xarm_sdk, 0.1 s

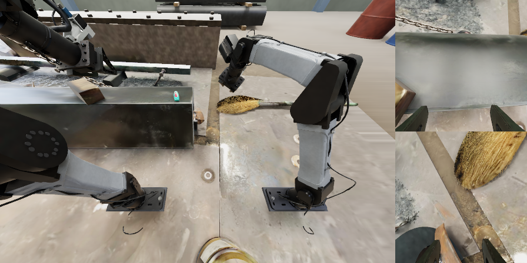R 494 -91 270, 52 -6 -85, -57 -77 -29, 47. L 338 387 422, 61 -11 -79, -4 -99 12, 71. Camera -47 69 602, 60 0 -80, 0 -100 0
right.set_servo_cartesian([493.6, -90.6, 270.4, -160.9, -25.7, -45.2])
right.set_gripper_position(438)
left.set_servo_cartesian([338.2, 386.5, 422.4, 171.6, -37.2, 3.0])
left.set_gripper_position(650)

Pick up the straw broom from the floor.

right.set_servo_cartesian([534.6, -144.6, 256.1, -154.6, -23.9, -55.8])
right.set_gripper_position(445)
left.set_servo_cartesian([315.4, 326.9, 452.5, 169.5, -49.4, -15.8])
left.set_gripper_position(641)
